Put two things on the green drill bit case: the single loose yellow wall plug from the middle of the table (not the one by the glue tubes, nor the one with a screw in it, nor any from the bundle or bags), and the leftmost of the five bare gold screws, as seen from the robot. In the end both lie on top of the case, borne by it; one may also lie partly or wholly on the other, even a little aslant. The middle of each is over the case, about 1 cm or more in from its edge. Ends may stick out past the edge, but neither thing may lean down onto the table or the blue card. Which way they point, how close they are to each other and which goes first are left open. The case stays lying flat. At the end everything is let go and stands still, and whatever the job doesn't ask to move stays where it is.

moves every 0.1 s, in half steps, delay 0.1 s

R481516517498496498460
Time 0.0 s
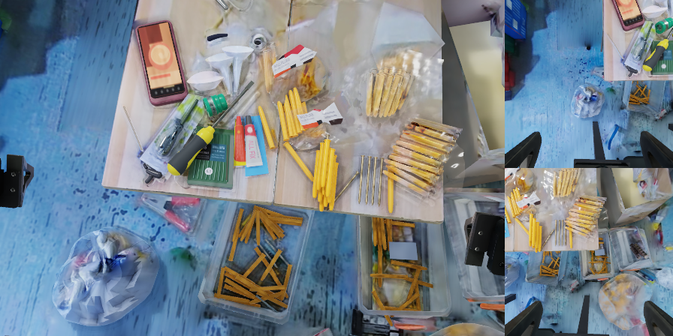C571 R583672284504587549599503487094 L407674307506590544599499488094

R462532533498492498460
R464532533498492498460
R466536539497494497469
R466536547499494496478
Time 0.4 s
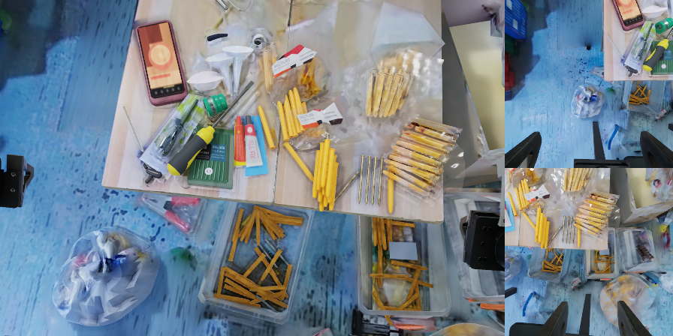C571 R576676287500588547600503494038 L407674307506590544599499488094

R453544556499490494493
R452548560497488495500
R455548562498488492500
R453546562498486492500
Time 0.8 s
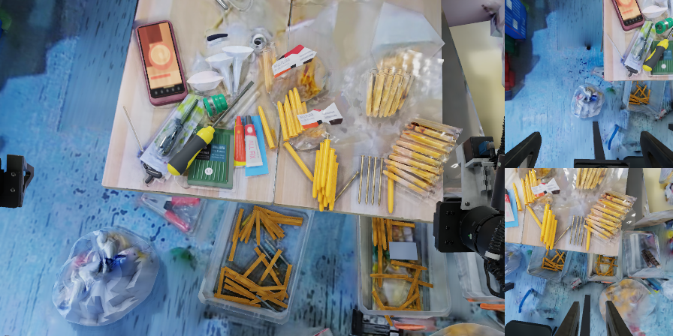C571 R568683294498590544600501503025 L407674307506590544599499488094

R452548558498486492500
R450548561498484492500
R450550559498484492500
R450550559498482490500
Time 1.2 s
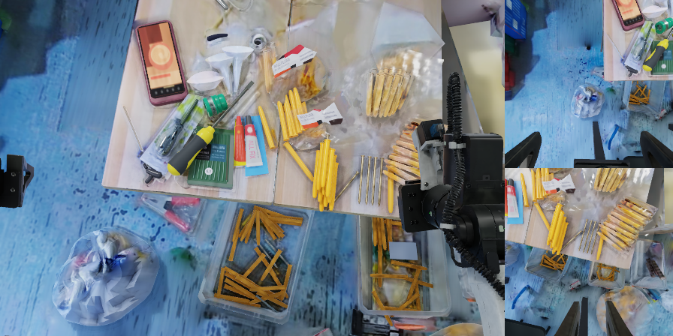C571 R559691302496591541599499514025 L407674307506590544599499488094

R448550559500480490500
R448550559500480490500
R448546559500478490500
R446544562501476487500
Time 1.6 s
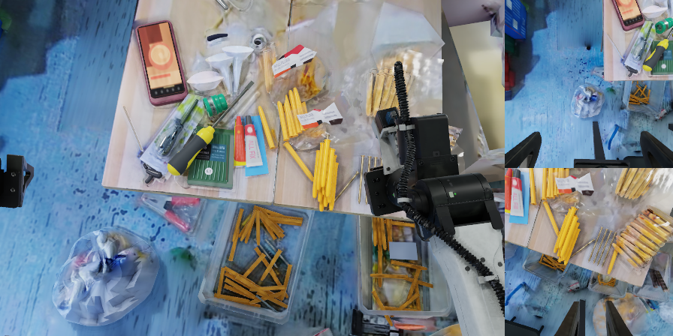C571 R550700310494593536597497524025 L407674307506590544599499488094

R445536564504476489500
R444530568506476488500
R444528568506476490500
R444530568506476488500
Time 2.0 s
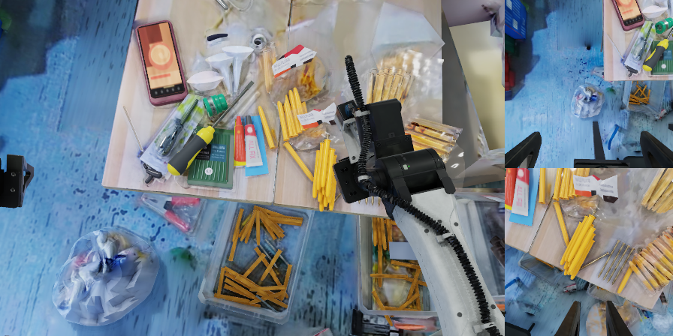C571 R541710317494594532593494536025 L407674307506590544599499488094

R445536564504478489500
R444540562504478491500
R446544562504480491500
R451548556504482491500
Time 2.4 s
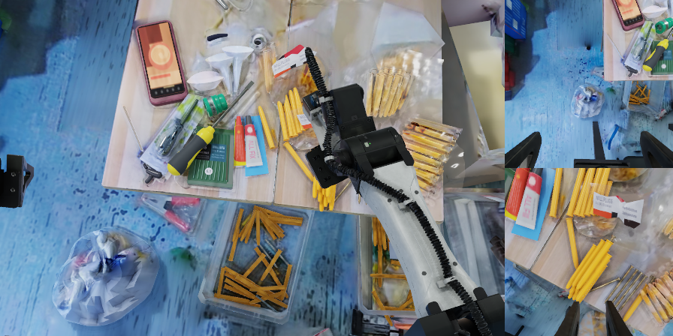C571 R532718325494595530589491546025 L407674307506590544599499488094

R456544551506484492500
R463538543506488492500
R470530540507490494500
R476516536507492496500
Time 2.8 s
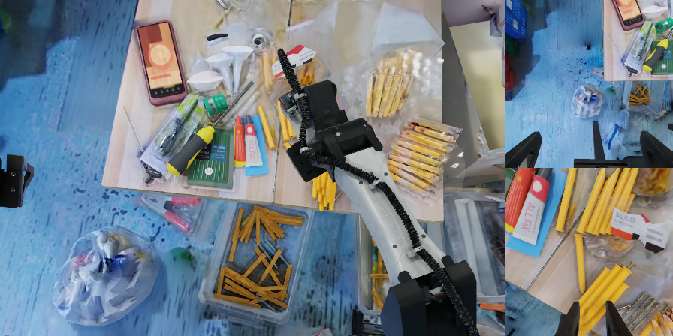C571 R525726331494595529585489552025 L407674307506590544599499488094

R482514529505494497500
R485514526505496497500
R485516522505496497500
R484518520505496497500
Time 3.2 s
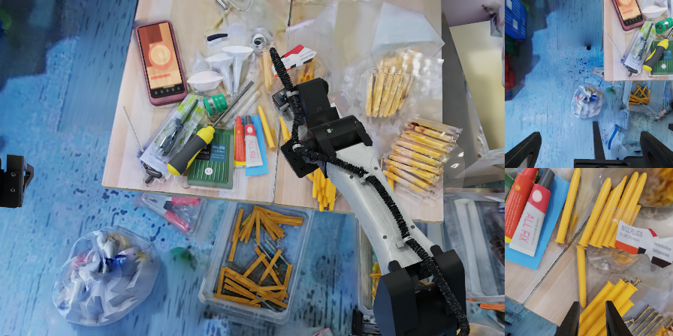C571 R523729333494595530584489553025 L407674307506590544599499488094

R486516520503498497500
R488518517
R488518517
R489512517
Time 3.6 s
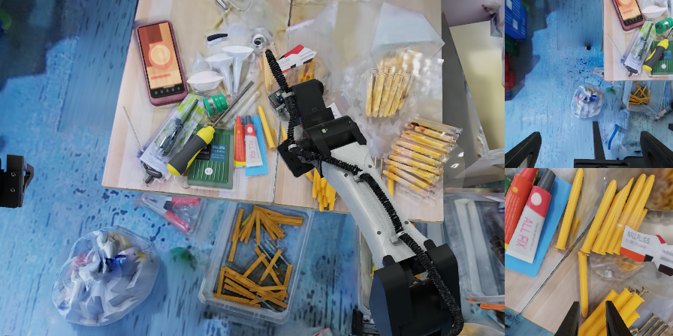C571 R522732335494595530584488553025 L407674307506590544599499488094

R489506515
R491500514
R493498514
R493500514
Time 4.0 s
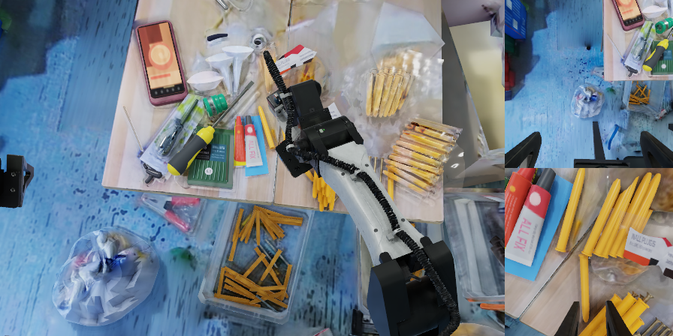C571 R521733335494595530584488554025 L407674307506590544599499488094

R492500512
R494500512
R494500512
R494500512
R494500512
R494500512
R494500512
R494500512
R494500512
R495502507
R497502505
hold
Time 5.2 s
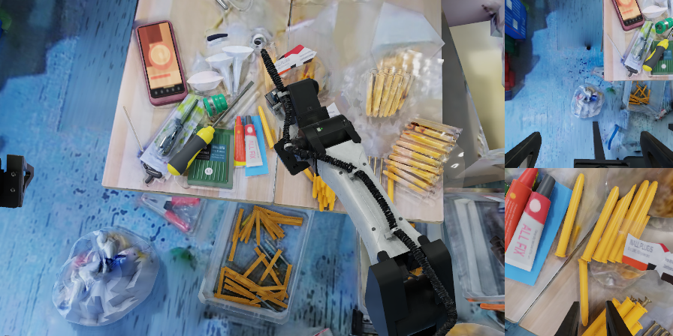C571 R521733336495595531583487554025 L407674307506590544599499488094

hold
hold
hold
R500506500
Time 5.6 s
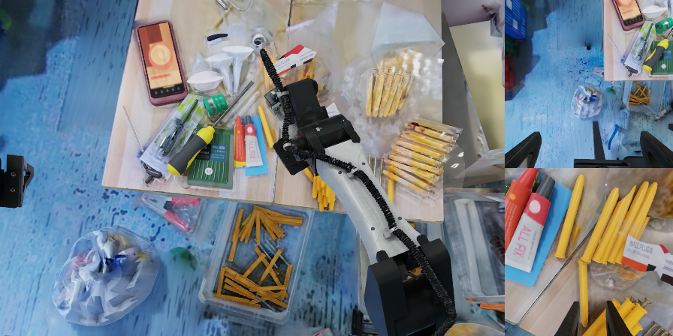C571 R521733337495595532583487554025 L407674307506590544599499488094

R500512498498498498500
R499516496
R497522495495498497500
R497522495
R497520495
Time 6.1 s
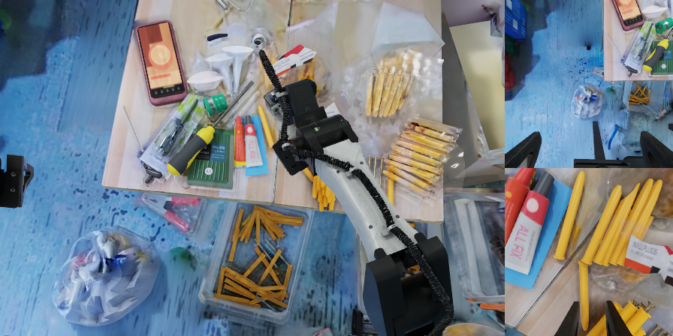C571 R520735336495595531583487554025 L407674307506590544599499488094

R499520494496498499500
R501520494495500497500
R500524492493500497500
R500526492493498497500
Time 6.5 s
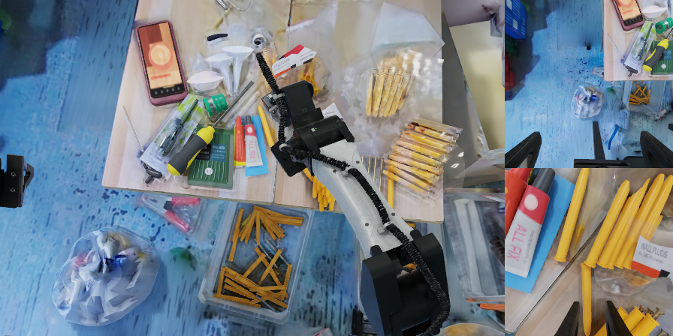C571 R520738336496595529583487555025 L407674307506590544599499488094

R500522492493498497500
R502516491
R502516491
R502518491494500499500
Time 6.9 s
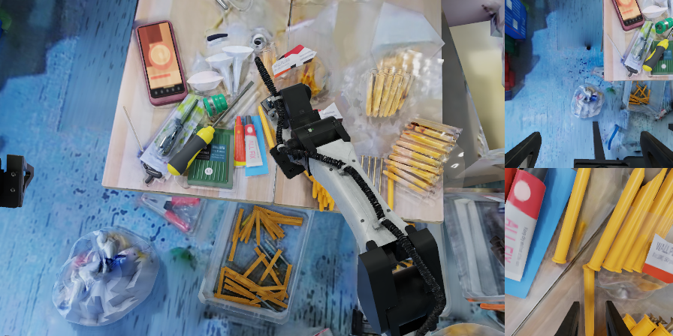C571 R520741336497596527583487555025 L407674307506590544599499488094

R502522491493500497500
R504526489491500498500
R504524489493500497500
R502518489493500497500
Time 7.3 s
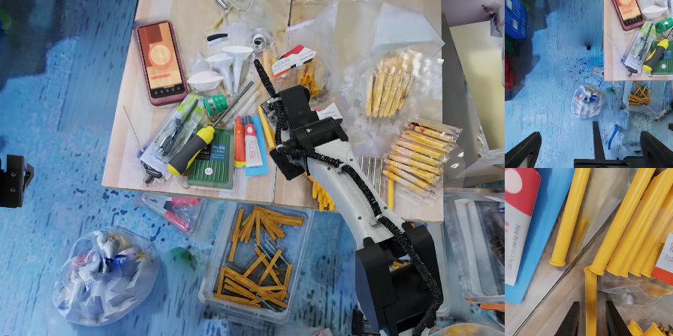C571 R520744335498597525582488555025 L407674307506590544599499488094

R502518489493498497500
R504522489493498497500
R504522489493500497500
R505528487491500498500
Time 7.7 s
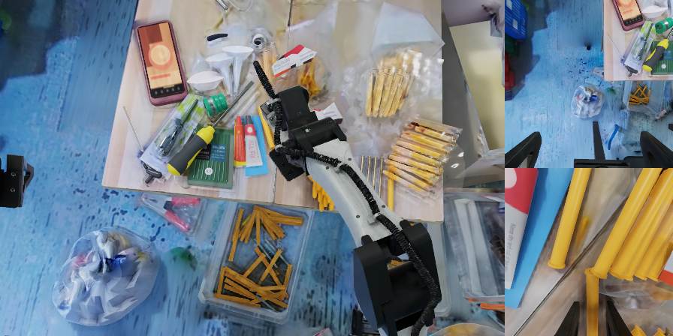C571 R520745335498597525582488555025 L407674307506590544599499488094

R505534487491500496500
R500500500500500500500
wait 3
R502502498500500500476
R500502498500500500476
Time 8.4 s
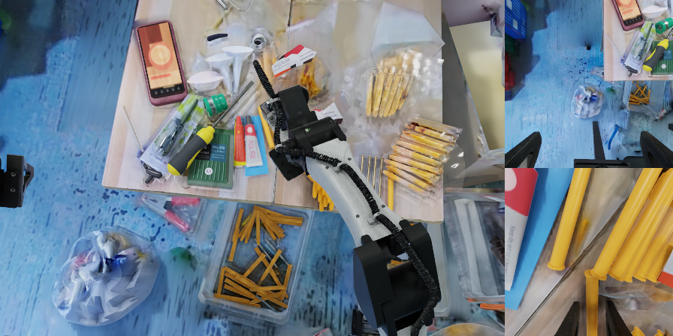C571 R520745336498597525582488555017 L407674307506590544599499488094

R502502498500500500491
R501502496498500500491
R501502496498500498491
R495500487
R489498480
R489484480500500500491
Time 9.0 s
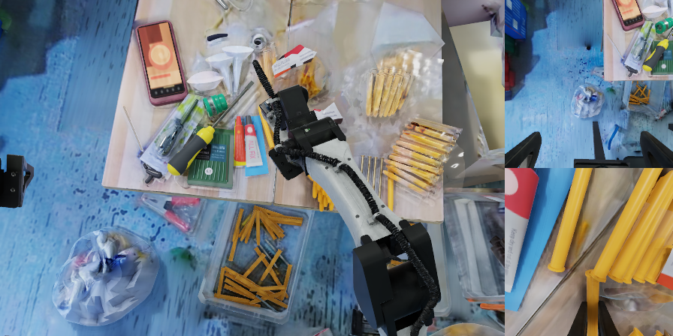C571 R519745336498597526582487555010 L407674307506590544599499488094

R492472481500500502491
R492446483502508508491
R489418486503516514491
R468406485503528522491
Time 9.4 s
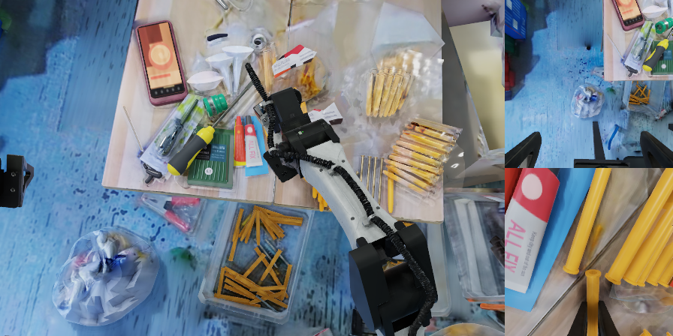C571 R517744335498597526582487556010 L407674307506590544599499488094

R446396488504536528491
R431410487503542532491
R428432482497546533491
R431452477494548534491
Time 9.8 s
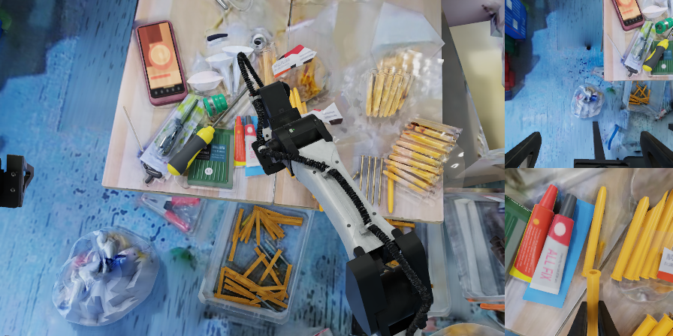C571 R510736336494595530590493542010 L407674307506590544599499488094

R435466478492550535491
R435480478490550535491
R434488480487550534491
R429494484487550534491
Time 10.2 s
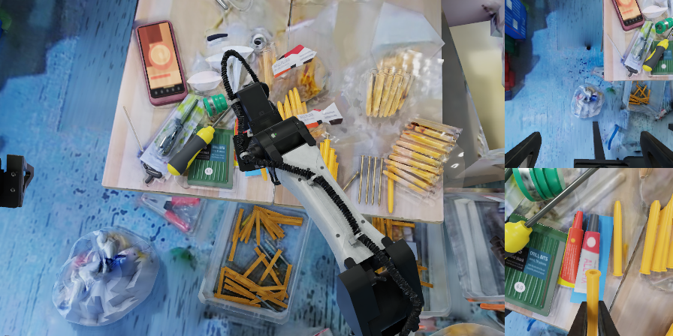C571 R499731335487594533597506522010 L407674307506590544599499488094

R427502484485550534491
R430514481483546533491
R437516484484540528491
R446514488487534525491
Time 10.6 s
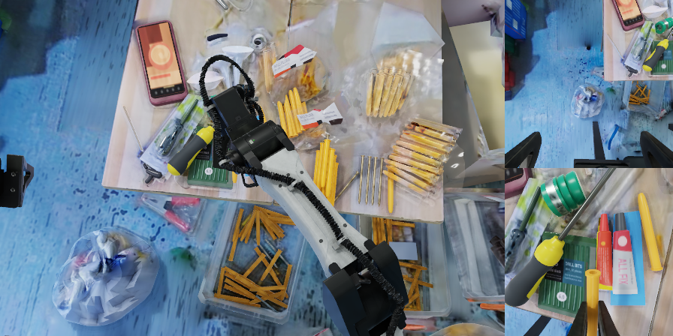C571 R488731334482592534598519500010 L407674307506590544599499488094

R459508491490526521491
R468508493491518516491
R471510498493512514491
R473512500492508512491
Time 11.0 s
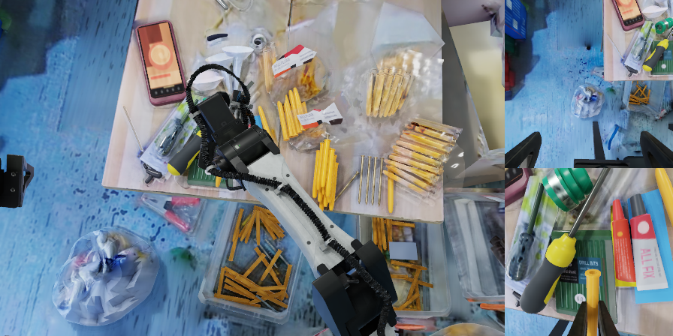C571 R483733333480592533596525488010 L407674307506590544599499488094

R476516495492504510491
R476514493492504508491
R477512491492502508491
R475512491492502508491
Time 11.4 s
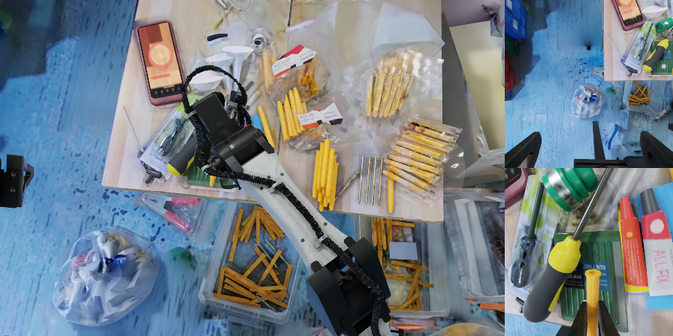C571 R480735334479592533595527485010 L407674307506590544599499488094

R485512487491502506491
R489508488493502506491
R493506487493500504491
R495504489493500506491
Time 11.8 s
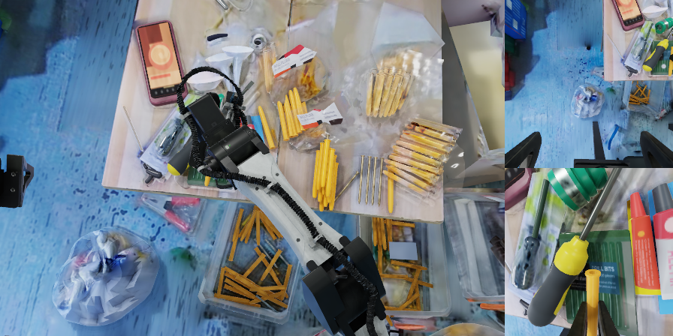C571 R478736334478592533595528485010 L407674307506590544599499488094

R495504489493500504491
R495504489493500504491
R495504489493500504491
R495504489493500504491
R495506489493500504491
R497506488493500504491
R498506490494500501491
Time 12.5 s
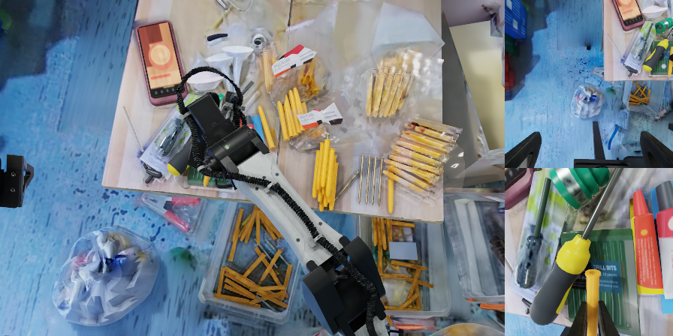C571 R478736334477592532594529484010 L407674307506590544599499488094

R500506492
R502506491
R500504492
R500504492
R502504491
R500504492
R500504492
R500504492
R500504492
R500504492
R500504492
R501504494
R501502496
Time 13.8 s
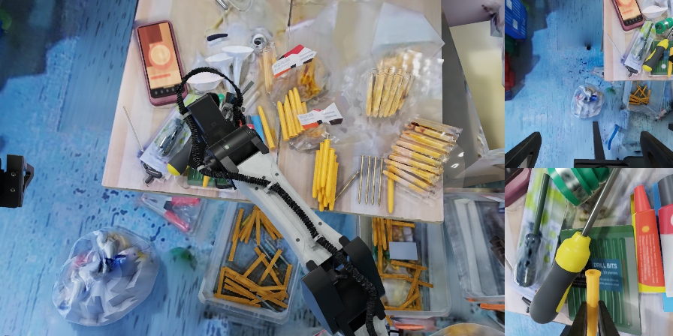C571 R478736333477592531594529484010 L407674307506590544599499488094

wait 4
R500506498
R497512495498500500491
R494516493
R494516493
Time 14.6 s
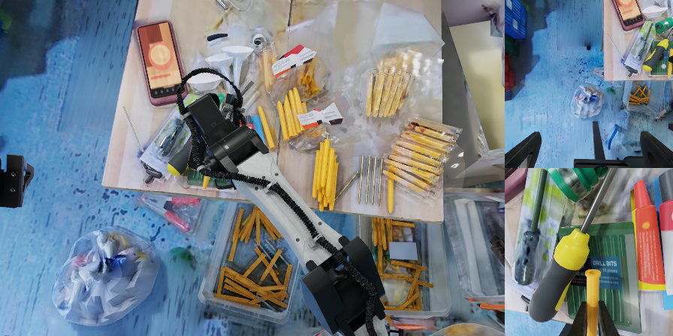C571 R477736333476593530594529483010 L407674307506590544599499488094

R497522495496500499491
R501528496
R503530495495500497491
R502524498
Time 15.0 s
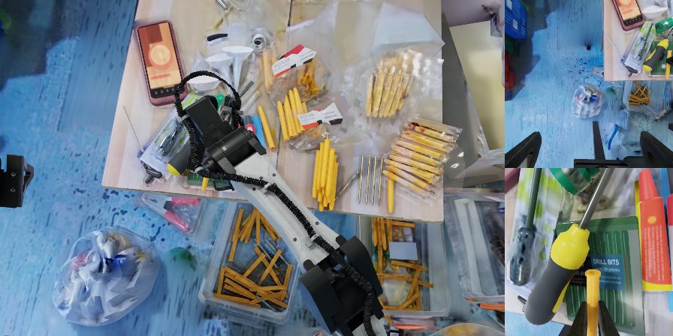C571 R477738332477593528594529483010 L407674307506590544599499488094

R503522497
R503522497497500497491
R503524497
R503528497
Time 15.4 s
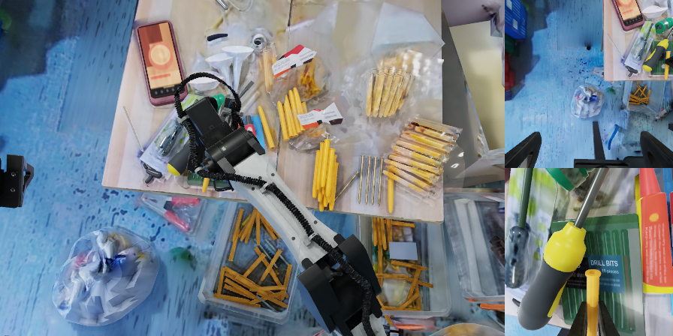C571 R477740332477594527595528483010 L407674307506590544599499488094

R503526497497500497491
R503522497
R503528497497500497491
R503532495
R505536495495500495491
R505540495495500495491
R500500500500500500491
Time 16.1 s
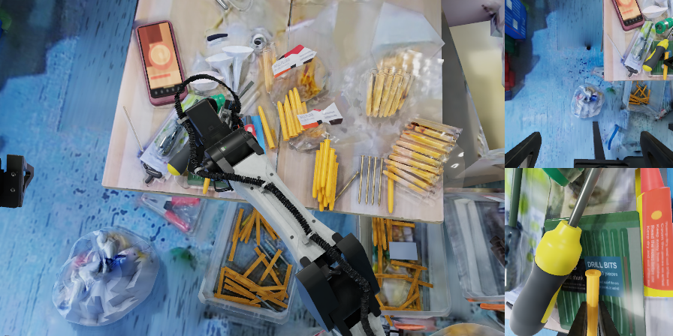C571 R477741331478594527595527483010 L407674307506590544599499488094

R500500500
hold
hold
hold
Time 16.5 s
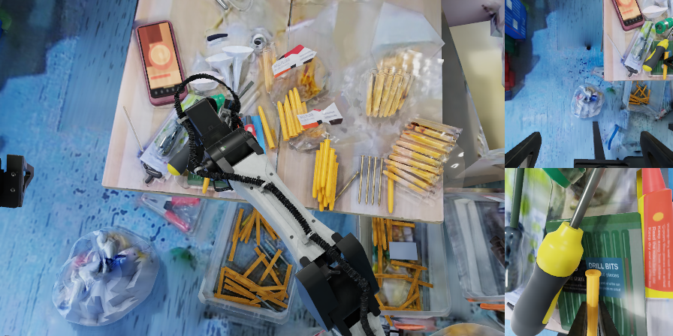C571 R477741332478594527595527483010 L407674307506590544599499488094

hold
R500500500500500500514
R500498500500500500513
R500496500500500500511
R502496500
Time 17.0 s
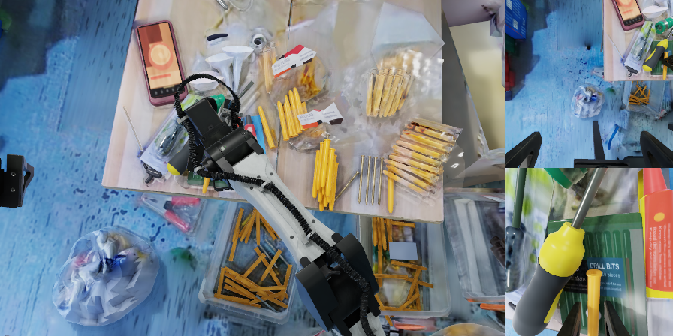C571 R477741332477594527595528483022 L407674307506590544599499488094

R500484502502500502500
R498472502505500503500
R497452505510500506500
R495432507512500508500
R524418505514504507495
R549406501515510505495
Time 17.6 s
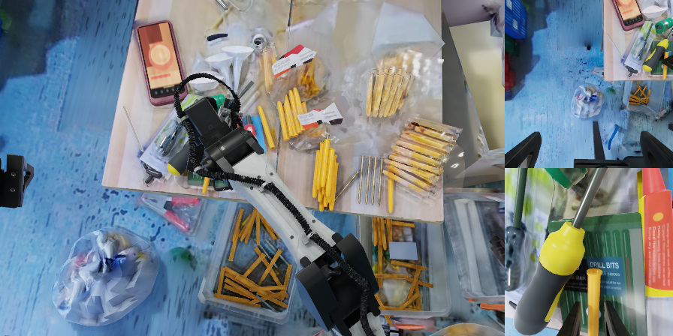C571 R477741332478594527595528483022 L407674307506590544599499488094

R556404502517510504500
R566410511519516504500
R585430522520522499500
R607450519517526494500
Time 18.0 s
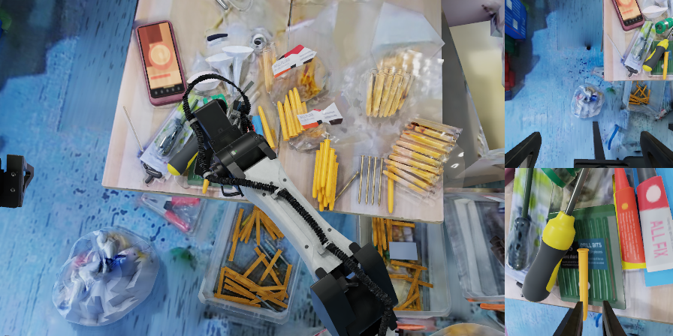C571 R482734328478594527594528481018 L407674307506590544599499488094

R589456521517522494500
R589452521519524496500
R590448518519526494500
R606450513517530492500
